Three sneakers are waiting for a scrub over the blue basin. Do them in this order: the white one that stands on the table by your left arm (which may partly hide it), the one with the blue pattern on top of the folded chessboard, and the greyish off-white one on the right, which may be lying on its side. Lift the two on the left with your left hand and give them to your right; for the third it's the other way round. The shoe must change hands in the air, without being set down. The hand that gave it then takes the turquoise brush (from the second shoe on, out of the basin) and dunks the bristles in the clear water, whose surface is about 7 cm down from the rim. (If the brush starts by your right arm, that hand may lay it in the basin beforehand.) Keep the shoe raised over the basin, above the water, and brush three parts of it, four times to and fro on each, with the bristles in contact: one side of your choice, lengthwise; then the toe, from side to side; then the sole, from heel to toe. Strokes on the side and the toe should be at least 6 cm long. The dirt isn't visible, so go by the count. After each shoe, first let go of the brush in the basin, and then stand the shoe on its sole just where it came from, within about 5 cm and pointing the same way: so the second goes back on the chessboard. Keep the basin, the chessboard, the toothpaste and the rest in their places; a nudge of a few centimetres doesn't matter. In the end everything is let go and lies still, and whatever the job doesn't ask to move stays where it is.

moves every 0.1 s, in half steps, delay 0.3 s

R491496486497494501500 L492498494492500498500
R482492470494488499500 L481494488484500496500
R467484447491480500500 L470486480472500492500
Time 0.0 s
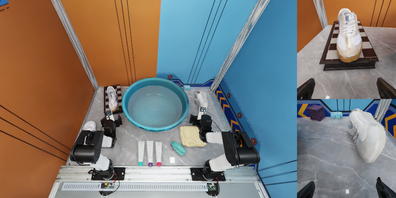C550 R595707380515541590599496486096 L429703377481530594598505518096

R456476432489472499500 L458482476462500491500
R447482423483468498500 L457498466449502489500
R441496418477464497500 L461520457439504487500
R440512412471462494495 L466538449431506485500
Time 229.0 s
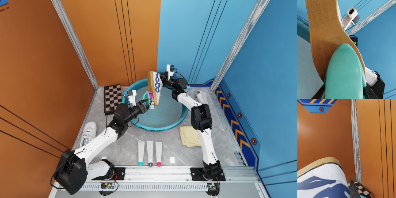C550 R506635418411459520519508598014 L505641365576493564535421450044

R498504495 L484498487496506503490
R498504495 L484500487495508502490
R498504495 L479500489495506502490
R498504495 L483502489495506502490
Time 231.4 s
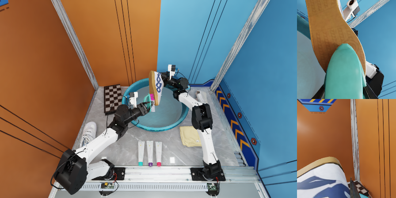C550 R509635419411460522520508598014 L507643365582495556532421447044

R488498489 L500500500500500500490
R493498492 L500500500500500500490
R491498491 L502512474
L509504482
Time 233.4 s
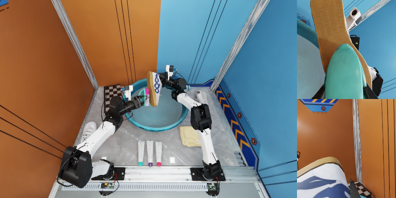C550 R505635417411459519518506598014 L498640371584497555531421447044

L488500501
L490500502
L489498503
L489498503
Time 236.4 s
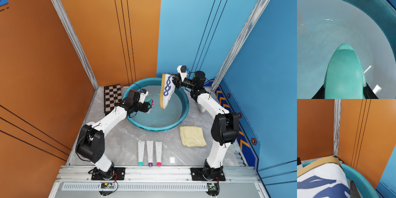C550 R534636413413496550550487586014 L502682382558567546578470445044

R525496470517500480490 L516598522501502546490
R513494471515494483490 L509594518501502537490
R503490472515492488490 L505588516503502529490
R495484475514488494490 L502578514504500518490
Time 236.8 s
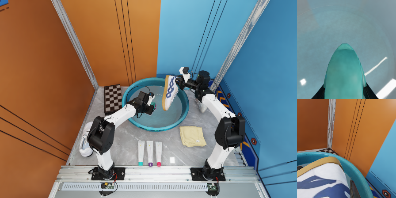C550 R541638411418504557555479581014 L506697385544578544581487443044

R490480477513486496490 L504570513505500512490
R489476478514486498490 L503566508504502509490
R489472478514486498490 L504558505503502508490
R489470478513486500490 L505550503503502506490
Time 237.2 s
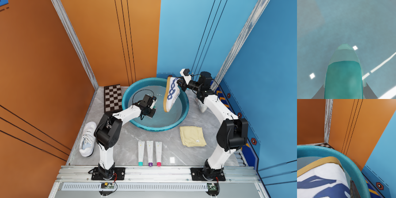C550 R543640411419508559556476580014 L506707386536582544582494444044

R489472478513486500490 L505538503503502506490
R488474480511486501490 L505532503503502506490
R489480486508490502490 L504528500501502507538
R493486492506494501490 L503528499501502507538
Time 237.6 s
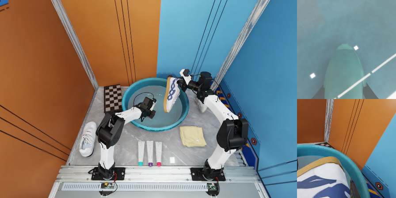C550 R542639410419507558554474580014 L506712386536582545582495443044

R496492498 L502530496498502508532
R499494502 L501532494497502510500
R499498502 L499532493495502509500
L498522495496502507500
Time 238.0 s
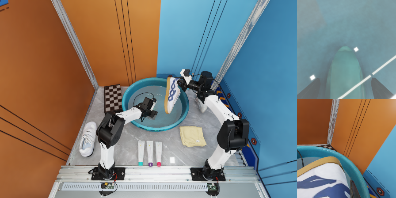C550 R541637408416505554551471581014 L507712388537581546582495443080

L497514496
L496504498495500504500
L498498499493498505500
L498492499490498506500
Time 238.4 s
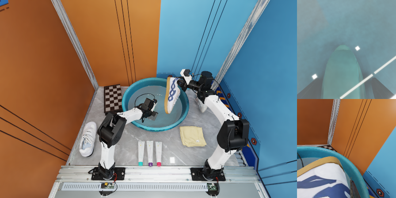C550 R541637408416505554550471581014 L507714387535582546582497442080

L497486501490498506500
L498480499490498506500
L498476499490498506500
L498474499493498505500
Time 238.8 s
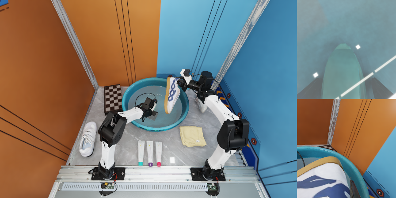C550 R541637408416505554550471581014 L507714387532584543582498443080

L496480498494498503500
L496488495
L497490496
L498488499
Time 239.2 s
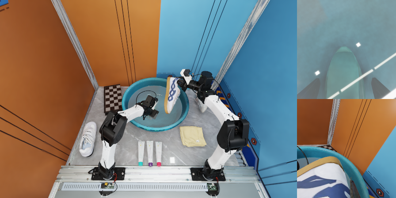C550 R541637408416505554551471581014 L507712388530586541582498443080

L502484501
L501484503
L501488503
L500492500
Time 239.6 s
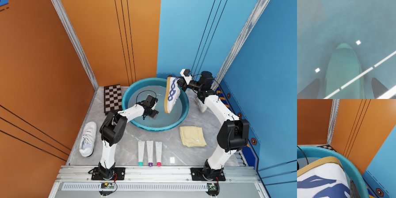C550 R541637408416505554551471581014 L507712387529587539582498443080

L500492500
L502494501
L501494503
L501494503
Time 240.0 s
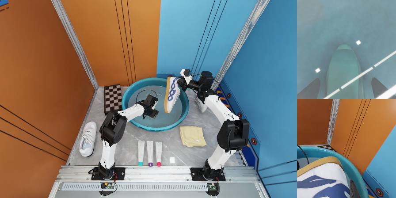C550 R541636408416505554551471581014 L507712387529587539582498443080

L502494501
L501494503
L502494501
L501494503
L501494503
L504490509
L505486516
L506488514
L502502505
L497518494495502502460
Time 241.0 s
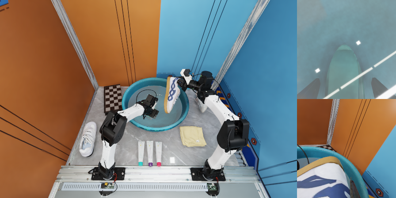C550 R541636408416505554551471581014 L507710388530587540582498443080

L496524491494502503460
L496524491494502503460
L497524489494502503460
L496524491494502503468
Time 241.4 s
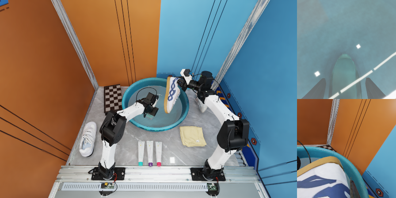C550 R541636408416505554551471581014 L508707390530585542583499444041

L496524491494502503482
L496524491494502503483
L494522490494500503483
L493522492494500503483
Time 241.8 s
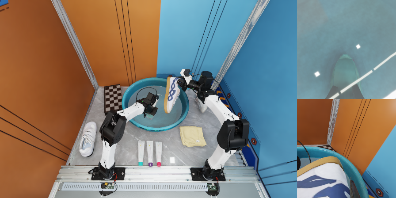C550 R541636408416505554551471581014 L509707390531585542582498443018

L493492492495500504490
L494464490495500504490
R497500501499498502490 L492434489495500502490
R496498503 L492406489496500498490
R494498503495498504490 L496378495503498490490
R494500503495498504490 L500380504509498487490
R486506509494494508490 L492366498513496475490
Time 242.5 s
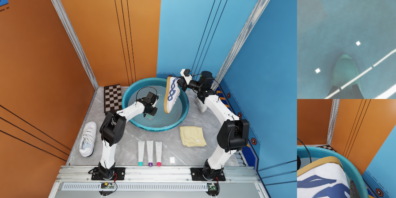C550 R541636408416504554551471581014 L507706387528589536582498443018

R480510512490490511490 L486352493516494465490
R471508517490488515490 L481336488518492457490
R472514515492488512490 L487360491518494462490
R466522514489486512490 L488370485515494458490
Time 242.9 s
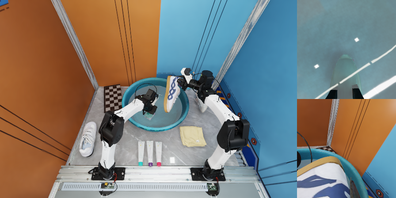C550 R541634408416503554551473581014 L506698385530589534582493444018

R463520515488484514490 L487380477512494455490
R465516516488484514490 L486388479512494455490
R462518516489482517490 L485366481518492448490
R459518515486480518490 L488352480523492442490
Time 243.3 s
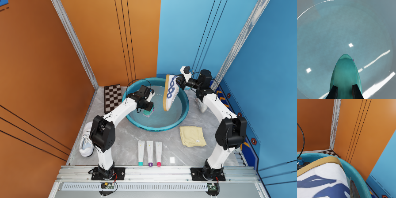C550 R538634410413499550549479585014 L502686382541584536583482447018

R464518513489484517490 L495366484522494448490
R461518514487482516490 L491362482524494445490
R461518514486482518490 L490360479523494442490
R469516513488486514490 L493378483521496450490
